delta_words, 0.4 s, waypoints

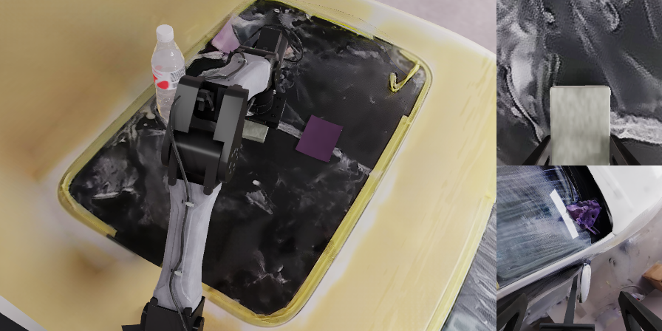R 372 575 -224, 43 88 19, 38 1 -93, 92. L 22 831 790, 2 92 39, 96 10 -27, 52. Camera 886, 0 78 62, 100 0 0

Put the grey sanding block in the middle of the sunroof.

R right 0 L right 3 down 2 away 6 tipaway 1 tipright 1 close 6
